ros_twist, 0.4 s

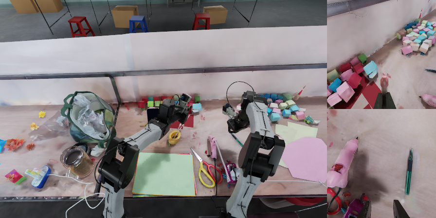R 403 -343 145, 14 7 -99, 42 -91 -1, 30. L 490 -108 226, 66 -69 -29, -73 -68 -3, 6. Camera -78 12 860, 67 1 -74, -1 -100 -2

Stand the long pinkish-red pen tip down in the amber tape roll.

right_twist: {linear: {x: 0.000, y: 0.000, z: 0.000}, angular: {x: 0.00, y: 0.00, z: 0.00}}
right_gripper: {position: 0.030}
left_twist: {linear: {x: -0.007, y: 0.011, z: -0.024}, angular: {x: 0.00, y: 0.00, z: 0.00}}
left_gripper: {position: 0.000}
